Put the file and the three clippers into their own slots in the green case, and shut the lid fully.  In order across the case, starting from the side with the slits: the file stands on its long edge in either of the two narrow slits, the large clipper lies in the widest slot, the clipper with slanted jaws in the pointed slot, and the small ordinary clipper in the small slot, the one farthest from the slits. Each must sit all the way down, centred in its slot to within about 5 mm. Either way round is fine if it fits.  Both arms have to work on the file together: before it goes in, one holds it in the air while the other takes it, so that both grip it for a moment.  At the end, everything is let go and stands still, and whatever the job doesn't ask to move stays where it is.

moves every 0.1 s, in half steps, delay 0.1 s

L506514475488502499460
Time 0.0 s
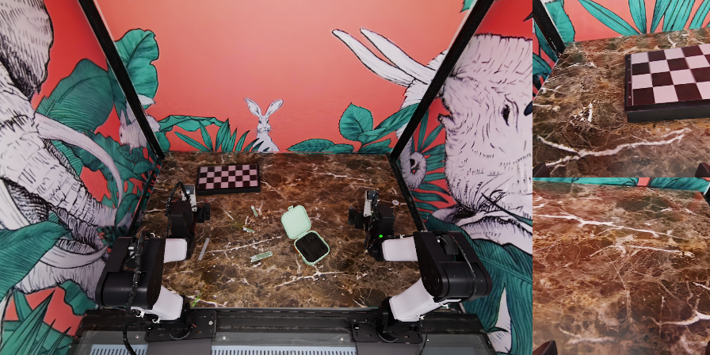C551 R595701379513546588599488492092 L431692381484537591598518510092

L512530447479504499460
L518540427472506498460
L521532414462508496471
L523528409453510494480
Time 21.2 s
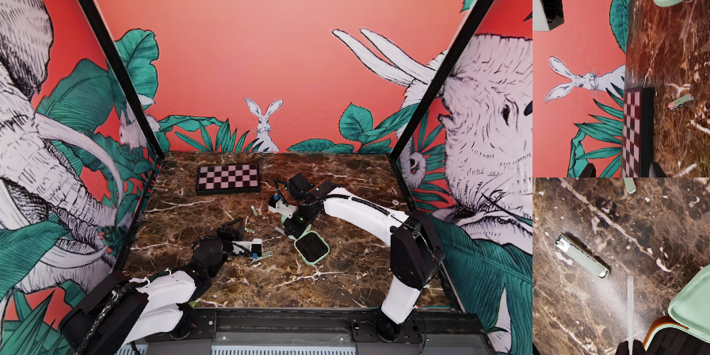C551 R519693347465594500557521580002 L480685354541523588505596472033

R563540483507534477499 L431516509488472484500
R564538480507534477499 L429512510488472479500
R562542481508538476499 L424514512487470477500
R553540481507530477499 L433516508487474482500
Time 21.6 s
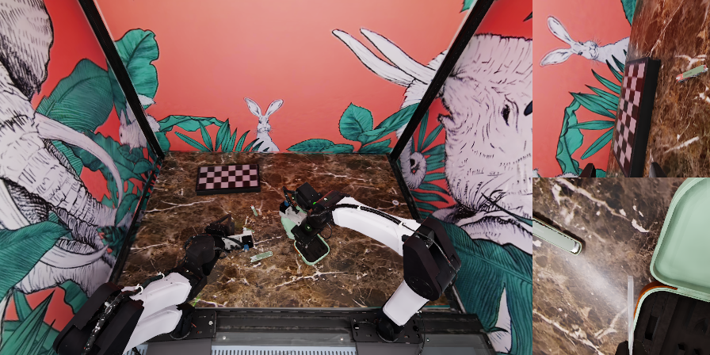C551 R529697343475597506569514571002 L469685358529523593519594471033

R546554489506532475498 L435516507486474480500
R541570498508536474498 L433514508487474477500
R537568498507532477498 L442512508489478481500
R527550500505522482498 L441506511490478478500
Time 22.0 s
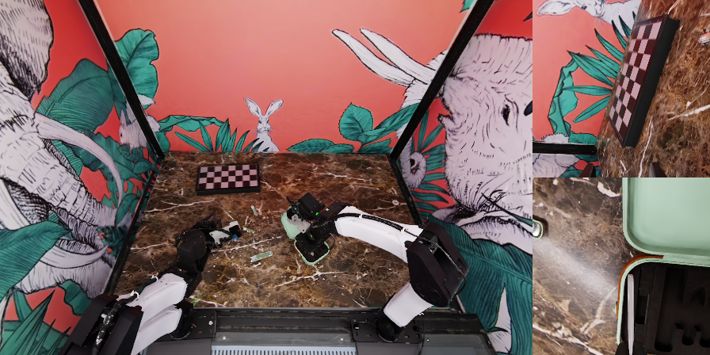C551 R535703340485598509579506561002 L457686360514526596532590471033

R515532508506514488499 L439500516491476476500
R512526507504510489498 L448494516494480478500
R512528503502506490498 L446490517496478478500
R513528498499506489498 L442496517492476475500
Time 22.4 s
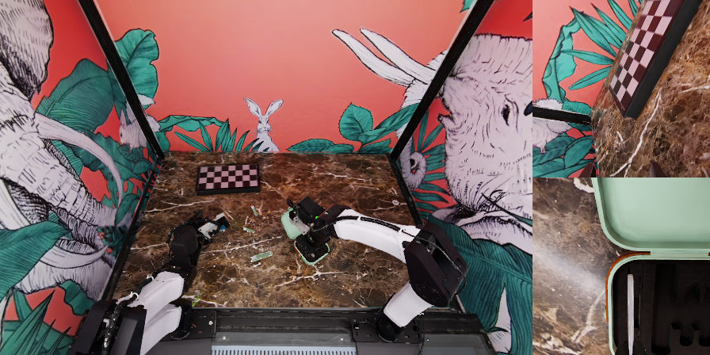C551 R536705340487598512583504556002 L446686363502529596545585473033

R514528498499504489498 L448498516492480479500
R513524496499504489498 L444498518491478477500
R510516497499502494498 L441500520491476476500
R503506501 L448500516492480479500
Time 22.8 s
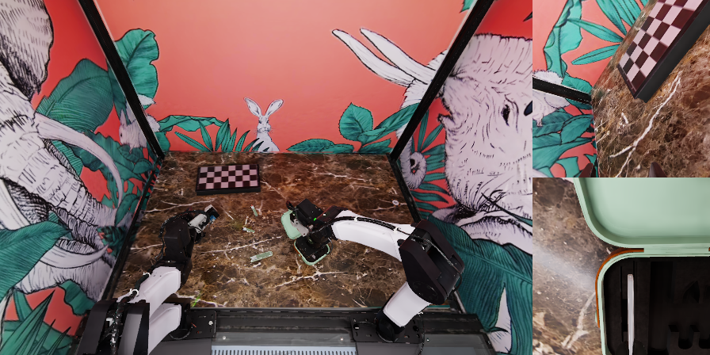C551 R537708340491599512584501555002 L436686366492533594556580477033

L448500516492478479500
L451502514492480479500
L448500516492478479500
L466498512495486485500
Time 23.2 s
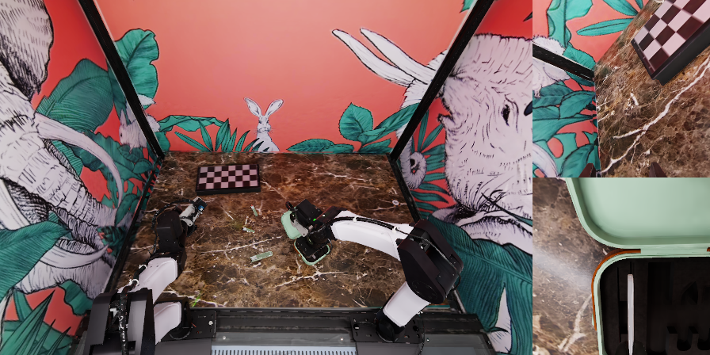C551 R537708340492599513584500554002 L426685369482537591566574483033

L475500508496490487500
L477502507496490487500
L474502506496490487500
L477500509497490488500
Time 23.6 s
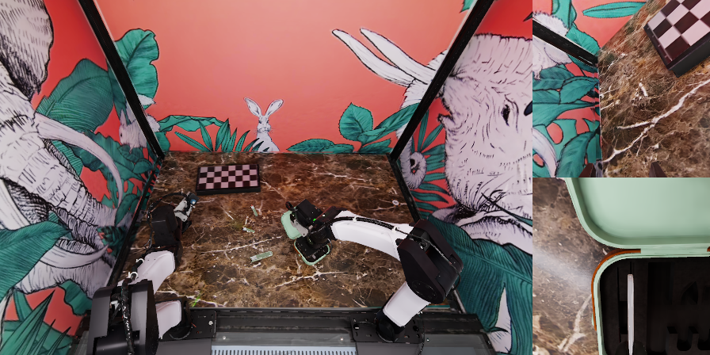C551 R537708340492599513584500554002 L420685371476541588572569488033

L483498506497492490500
L485500505497494490500
L482498504498494492500
L482498504498494492500
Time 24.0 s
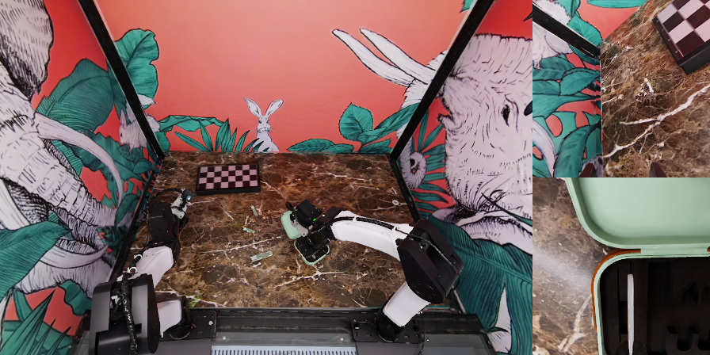C551 R537708340492599513584500554002 L417685371474542587574566490033

L487498506499494494500
L494498505
hold
hold
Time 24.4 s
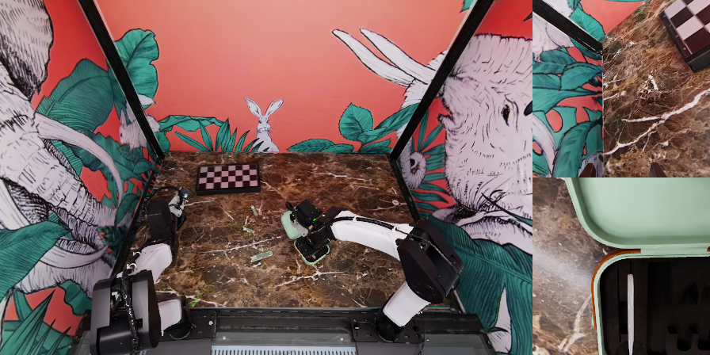C551 R537708340492599513584500554002 L415685372473544586576564491033

L497496499
L497496499
L498496501
L498494501
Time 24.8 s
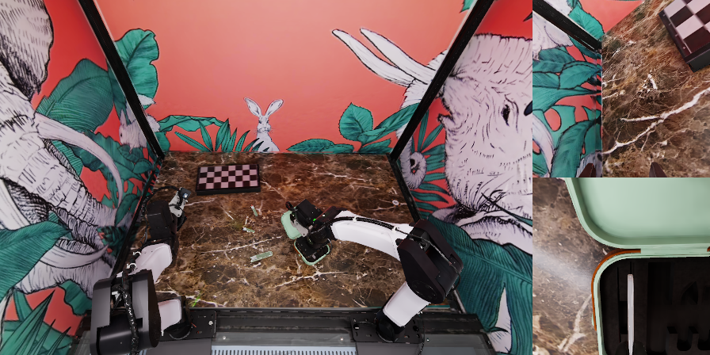C551 R537708340492599513584500554002 L415686372473544585576564491033

L498494501
hold
hold
hold
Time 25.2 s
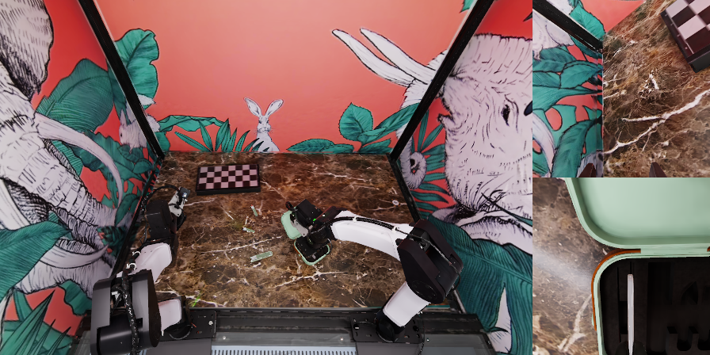C551 R537708340492599513584500554002 L415685372472544585577564492033

hold
R504504503
R506508504501498497498
R506510504
R504512505
R504512503
R502512504
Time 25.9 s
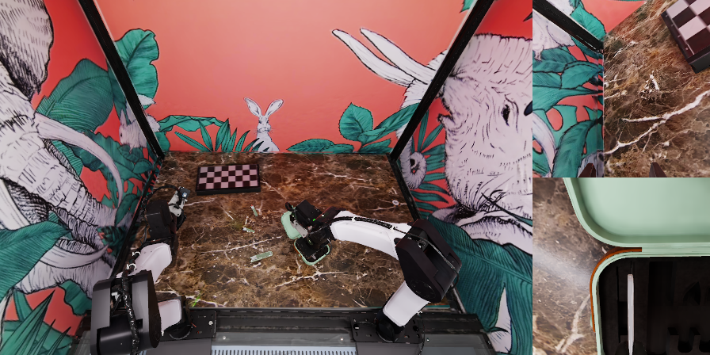C551 R538710340493599512583499555002 L415685372472544586577564492033

R502510504
R501508506
R501508506
R501510506
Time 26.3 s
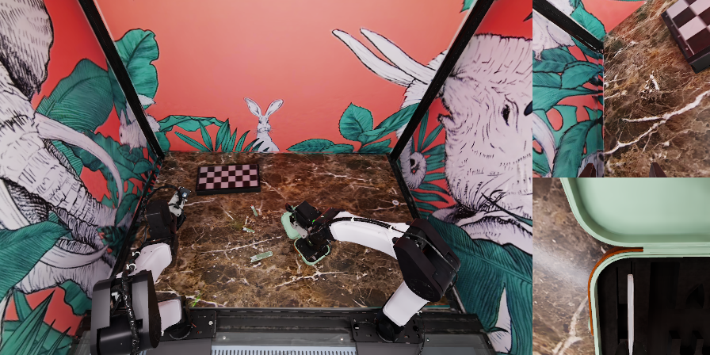C551 R538711340493599512583499555002 L415685372472544586577564492033

R500510504
R500500500500500500499
R500500500
hold
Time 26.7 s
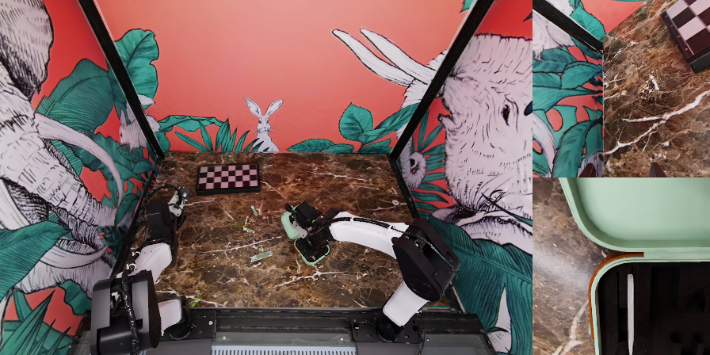C551 R537711340492599512583499555002 L415685372473544586577564492033

hold
R502496499
R503494501
R503490501
R503486501
R502486504
R500488504
R499488507
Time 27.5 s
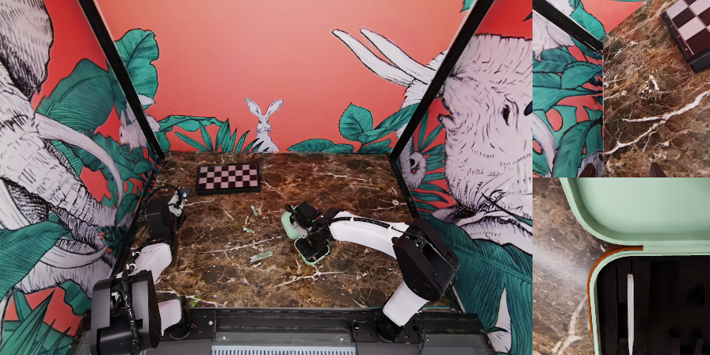C551 R538711340494599511583499555002 L415685372473544586577564492033

R497488508
R497488508
R497488508
R497490508
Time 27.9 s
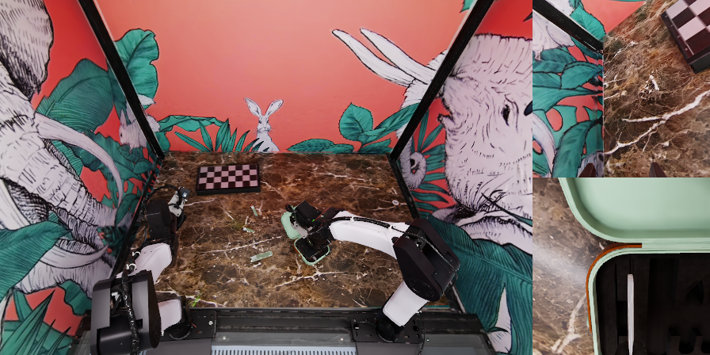C551 R538710340494599511583499555002 L415685372473544586577564492033

R496492506
R497492504
R497494504
R497494504
R497494504
R496494502
R498496501
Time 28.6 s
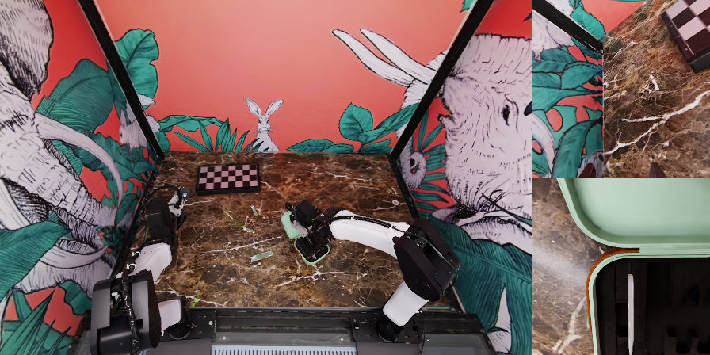C551 R538710340493599511583499555002 L415685372473544586577564492033

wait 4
R500504500502500499499
R501508502
R503510501
R503512501
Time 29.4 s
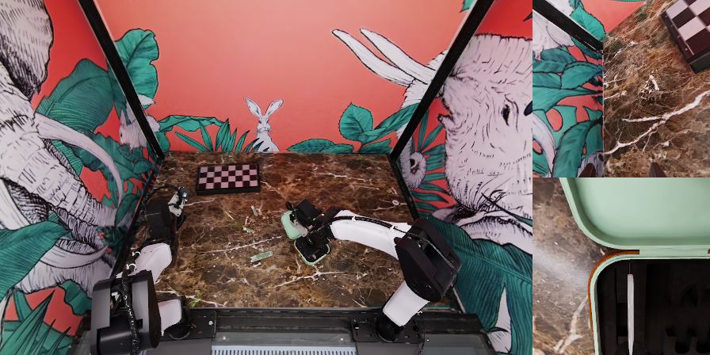C551 R538709341493599512583499555002 L415685372473544586577564492033

R504514498
R505516497
R507518497
R508520494
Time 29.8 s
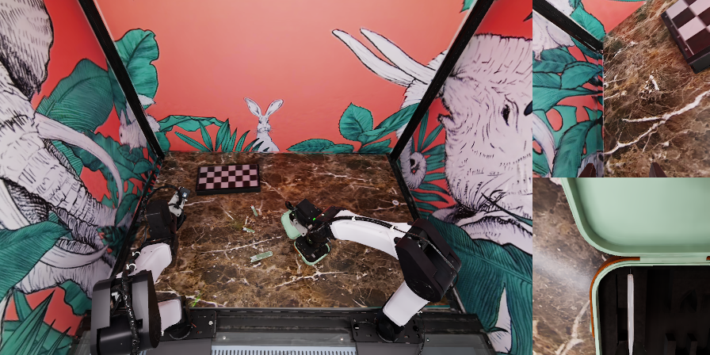C551 R537709342491599514583500555002 L415685372473544586577564492033

R510522493
R510522493
R510524493
R509524491
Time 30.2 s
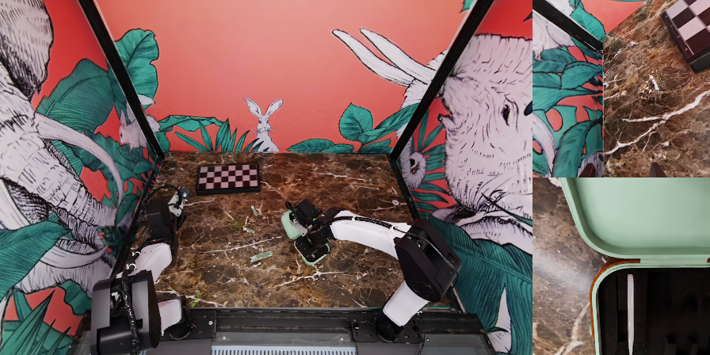C551 R537709342491599514583500555002 L415685372473544586577564492033

R509524491497498495499
R509522491497498495499
R510522493497500495499
R512522492497500495498
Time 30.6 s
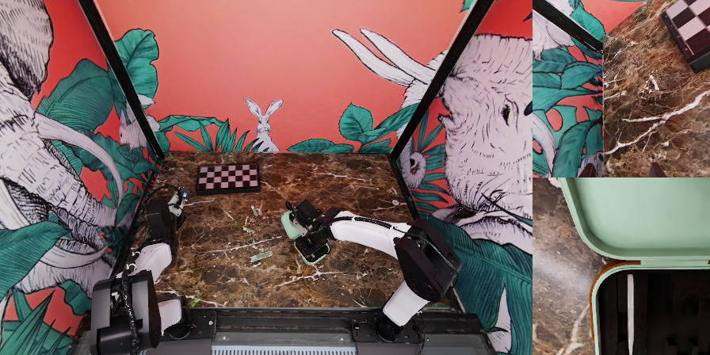C551 R537710342491599514583500555002 L415685372473544586577564492033

R512522492497500493499
R510518493497500495499
R505514497
R505510497
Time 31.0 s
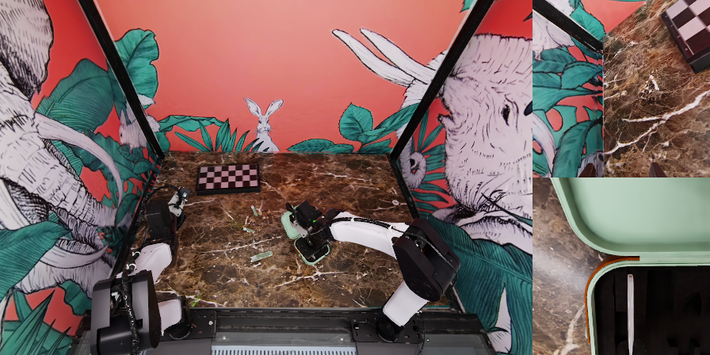C551 R538711341492599513583499555002 L415685372473544586577564492033

R502504499
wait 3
R501502502
R499502503503500501498
R499504503506500504498
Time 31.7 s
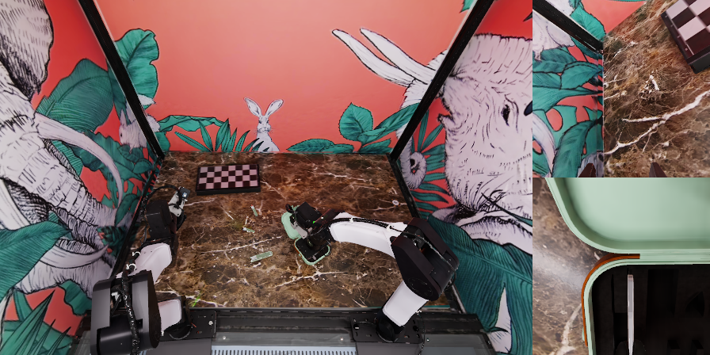C551 R538712341493599513583498555002 L415685372473544586577564492033

R499504503510500506498
R497502504512500507499
R496500502513498509498
R496502502513498509499
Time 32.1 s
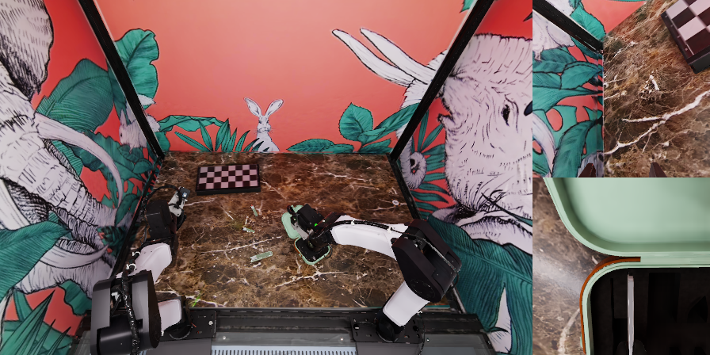C551 R538714341491598517583498555002 L415685372473544586577564492033

R496502500514498511499
R496500500511498508498
R497498499506498504498
R497496499
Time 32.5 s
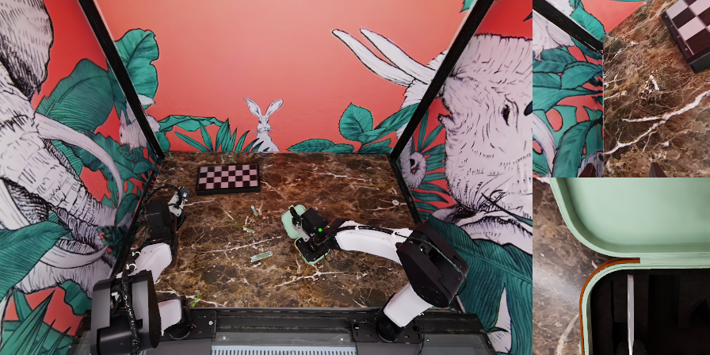C551 R538714342486596523583499555002 L415685372473544586577564492033

R498496496
R498496496
R498496496
R498496496
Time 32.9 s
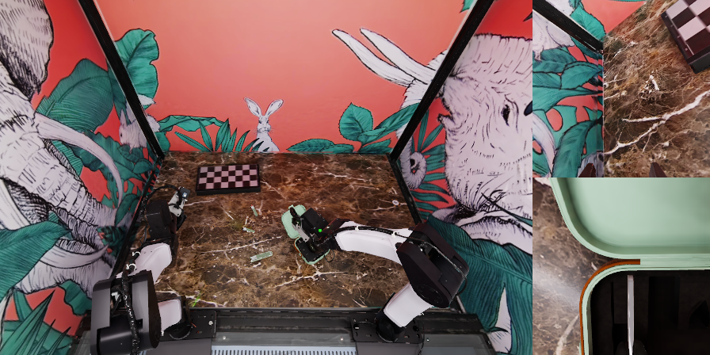C551 R538714342487596523583498555002 L415685372473544586577564492033

R498496496
R498496496
R499496498
R497496499
R497496499
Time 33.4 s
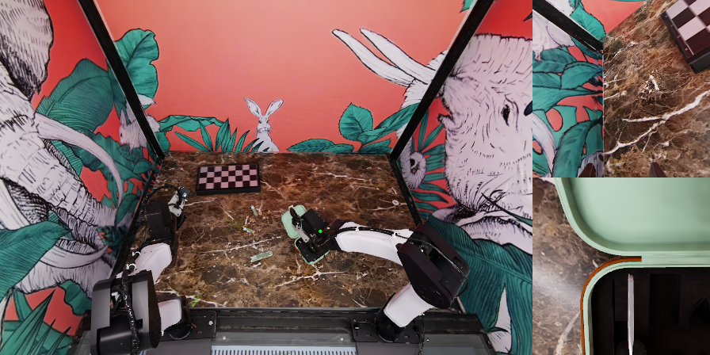C551 R538714341487596524583498556002 L415685372473544586577564492033

R498496501
R496498502
hold
hold
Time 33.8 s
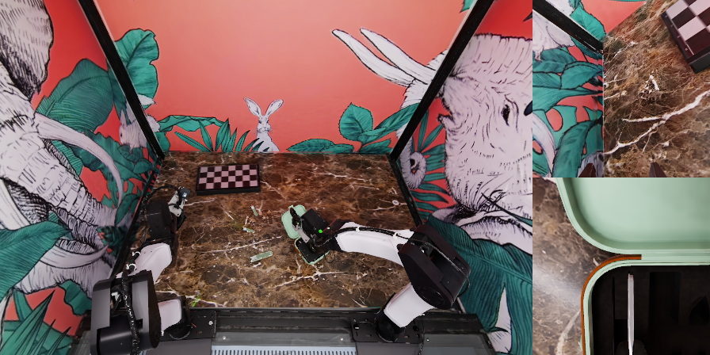C551 R538714341487596524583498556002 L415685372473544586577564492033

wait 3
R498498501501502502514
R499498503501502502508
R499498503501502502505
hold
hold
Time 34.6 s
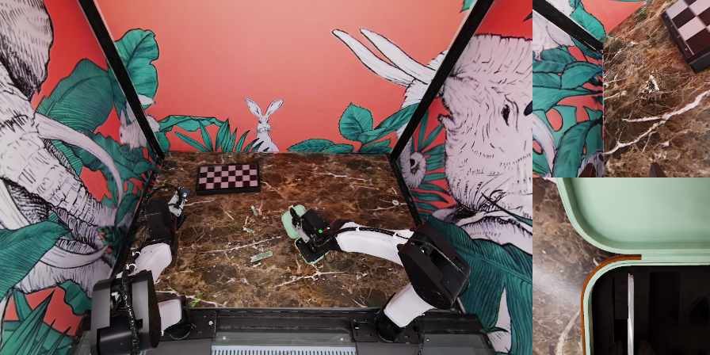C551 R538714341487596524583498556010 L415685372473544586577564492033

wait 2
R501490497
R505480493
R499452494500498500500
R494434492499494498500
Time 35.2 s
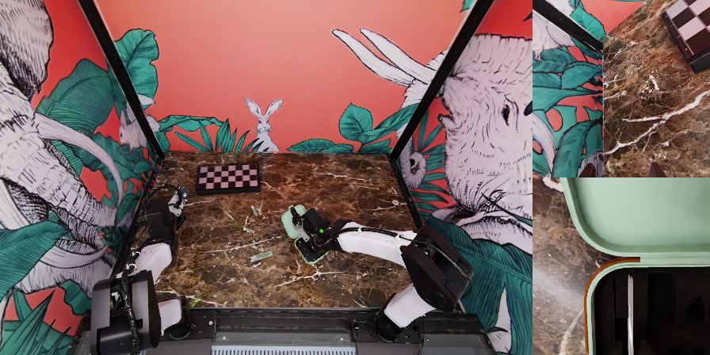C551 R538712342485596525583498556010 L415685372473544586577564492033

R472442493496478497520
R459462493496464495520
R454488487495452494511
R451508481491444491500
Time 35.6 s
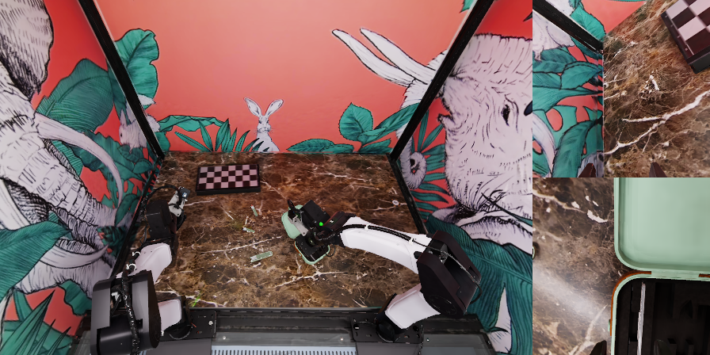C551 R533702343481595526578499563028 L415685372473544586577564492033

R450514480491440491500
R447512481495438494500
R443508483496438495500
R443508483496438495500
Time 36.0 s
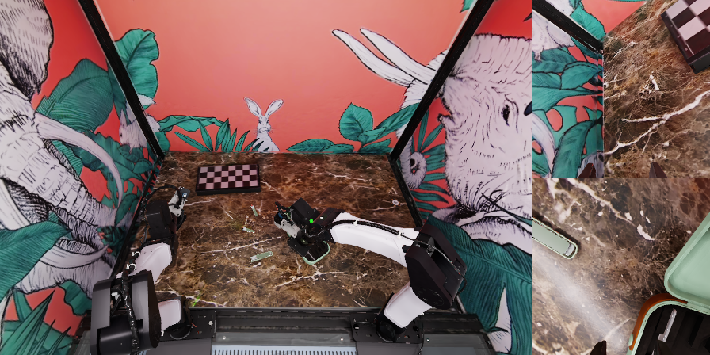C551 R524702341476595519559498581028 L415685372473544586577564492033

R442510486496438495500
R445510482494438496500
R447512481494438496500
R446512479493438495500
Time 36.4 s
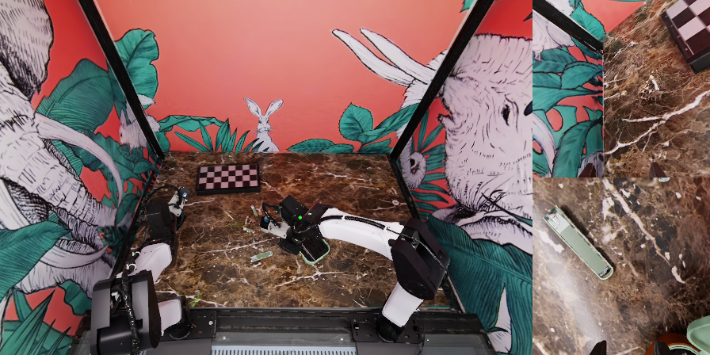C551 R515701341472595513534498594028 L415685372473544586577564492033

R446514479493436495500
R448516480493436495500
R457520479493438495500
R467526478493444495500
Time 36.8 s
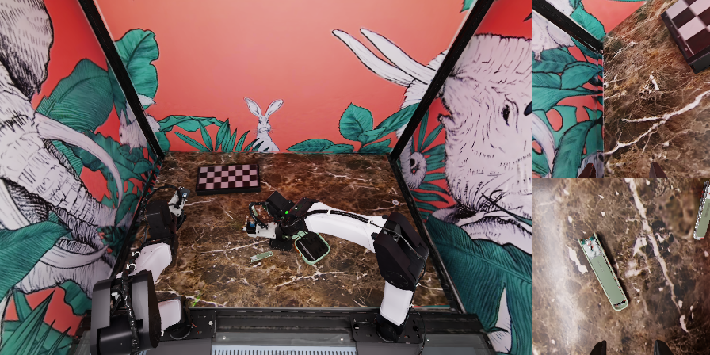C551 R505701341469595505506497600028 L415685372473544586577564492033

R476528478493452495500
R485532478491460495500
R490532480491466495500
R492532479491472495500
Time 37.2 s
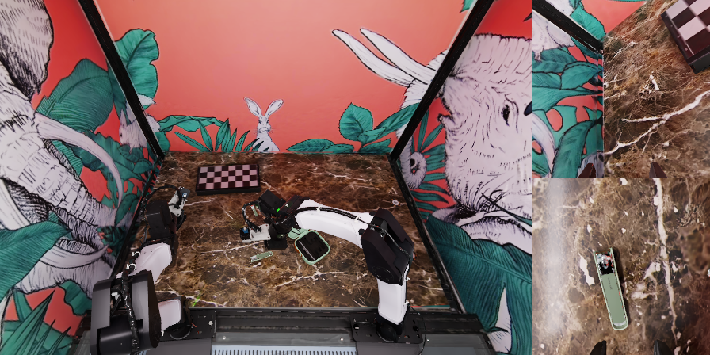C551 R501703340470595498484497599028 L415685372473544586577564492033

R493532481491474495500
R493534481491474495500
R494532483491476495500
R496528482491480495500
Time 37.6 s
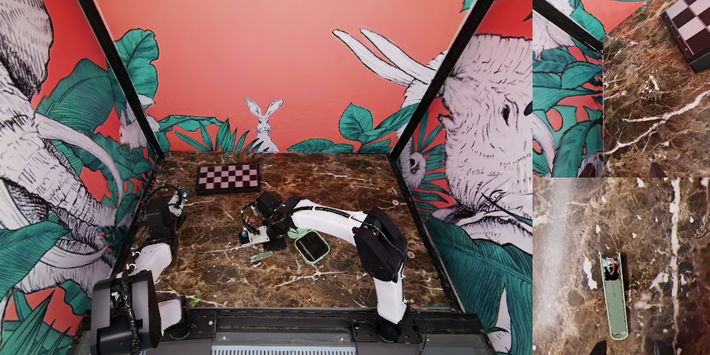C551 R500705340470595495475497597028 L415685372473544586577564492033

R498522483491486495500
R498518483492490497500
R501518484491492495500
R501518484491494495500
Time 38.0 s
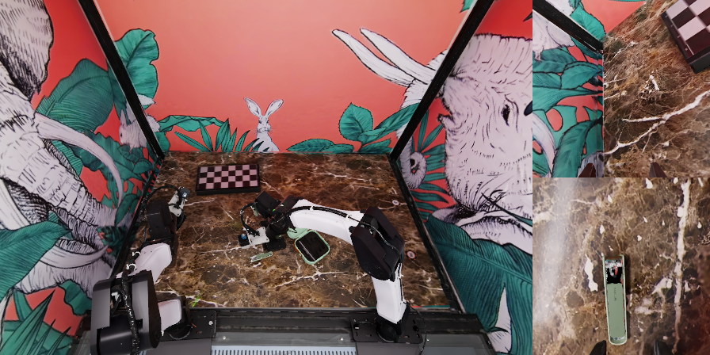C551 R499706340471595494471497596029 L415685372473544586577564492033

R501518484491494495500
R502516486492496497500
R502510490495498498500
R502504495
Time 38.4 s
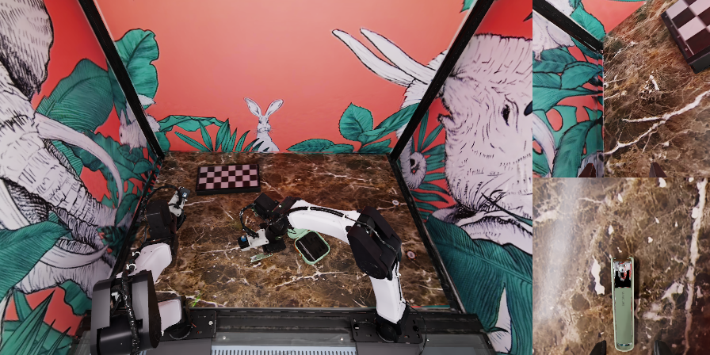C551 R499708338472596491469500595029 L415685372473544586577564492033

hold
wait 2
R496514497499498498500
R491524495
R488532494
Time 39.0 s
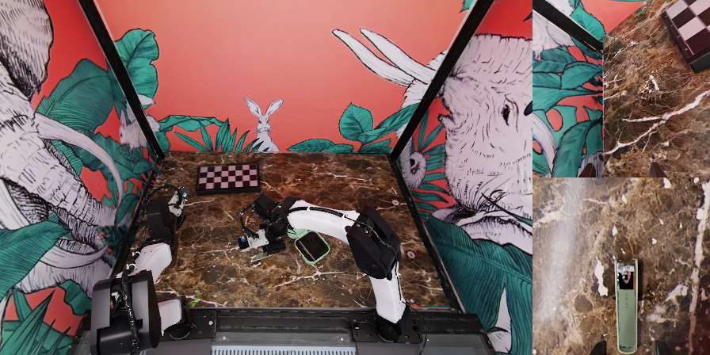C551 R499709338472596489468501595029 L415685372473544586577564492033

R488528497
R488516503
R493516503
R495520503
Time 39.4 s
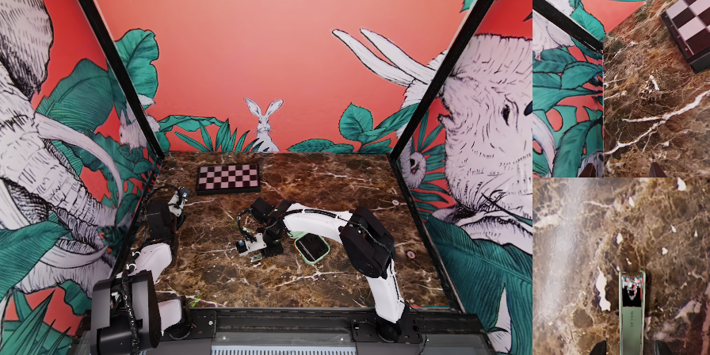C551 R498712337473596488467502594029 L415685372473544586577564492033

R496524500
R496528497
R498524496
R501518497
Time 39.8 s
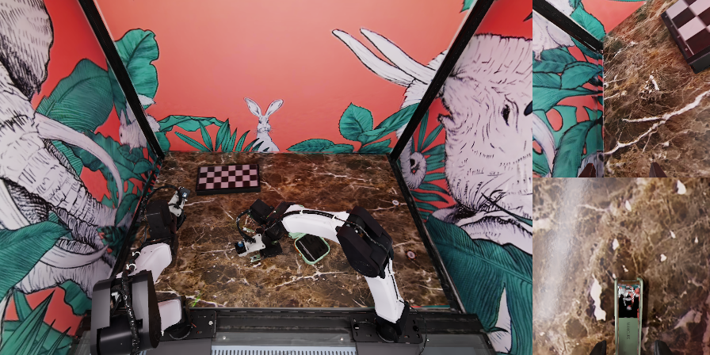C551 R497714337473596489466501594029 L415685372473544586577564492033

R502512499
R503510501
R503510501
R504510500
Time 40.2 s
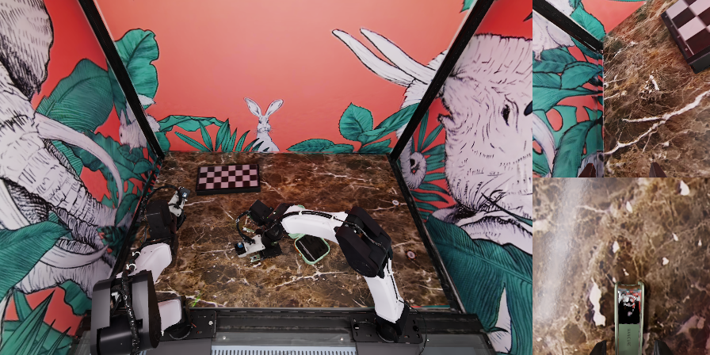C551 R496715337472595489466501594029 L415685372473544586577564492033

R504508500
R503506501
hold
hold
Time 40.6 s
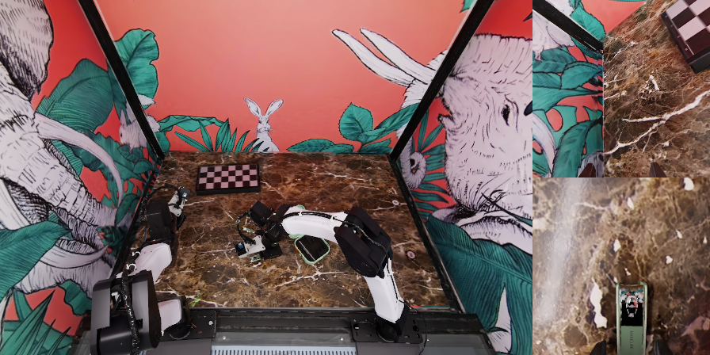C551 R497716336472595489467501594029 L415685372473544586577564492033

hold
hold
R503500501502498499471
R503500501502498499471
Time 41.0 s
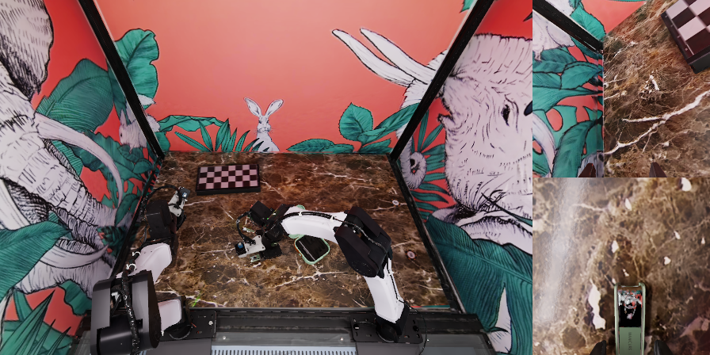C551 R497716337472595489468501595023 L415685372473544586577564492033

R503500501502498499483
R503500501502500499483
R503500501502500499483
R510468502
R517436503
R529428510501516497490
R538420519502532499490
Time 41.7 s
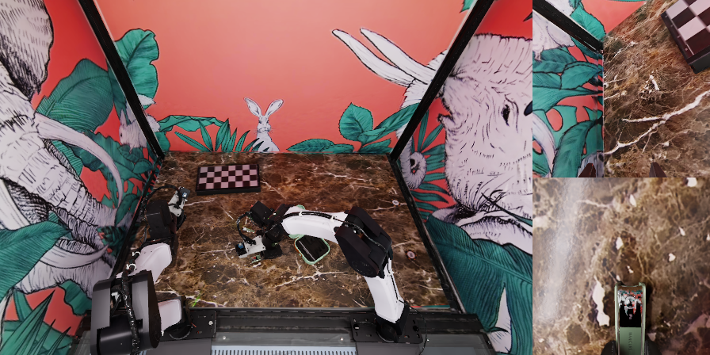C551 R499715335476596487468504595017 L415685372473544586577564492033

R545428525505546502490
R560446527505556502490
R569464524504560498490
R566468526504562500490
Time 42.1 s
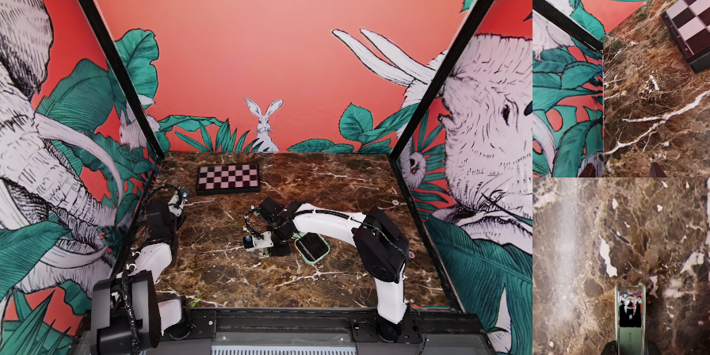C551 R507709336476597492486504599017 L415685372473544586577564492033

R561466531506562504490
R560462533509562505490
R558462534509562505490
R558464534511562504490
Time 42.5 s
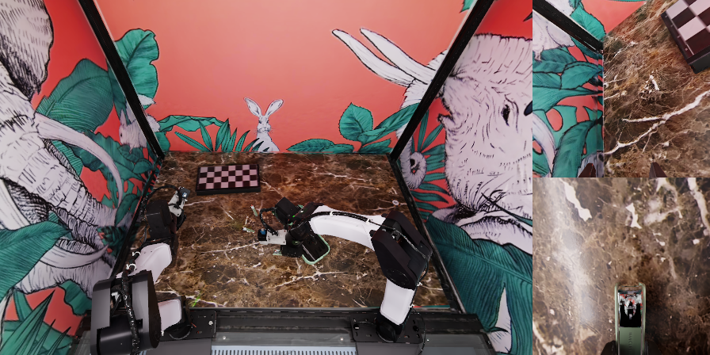C551 R520708338478598499519505598017 L415685372473544586577564492033

R561466531510562502490
R563466530510562502490
R562468532510562502490
R559468531510562502490
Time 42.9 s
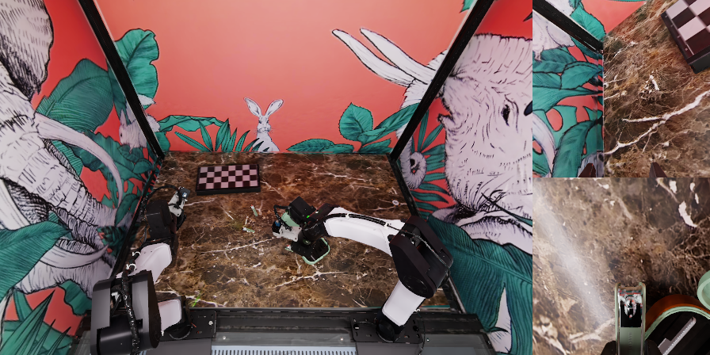C551 R529707339481598505543503590017 L415685372473544586577564492033

R540472527511546504490
R534476526510546502490
R530480526510544502490
R527480525510540502490
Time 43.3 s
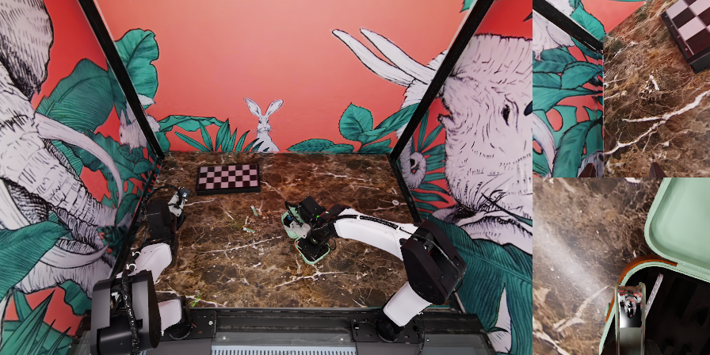C551 R537707340485598510562502578017 L415685372473544586577564492033

R521486525511536504490
R511488523511530504490
R509492523511526504490
R507492523511524504490
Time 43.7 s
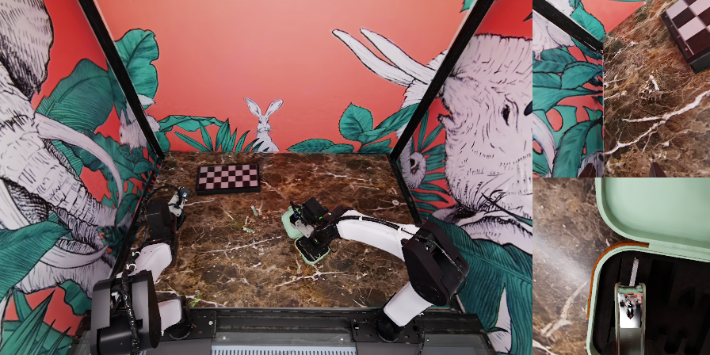C551 R540708341488599511573501568017 L415685372473544586577564492033

R507494523511524504490
R507496523511524504490
R507496523511520504490
R504492522510516502490
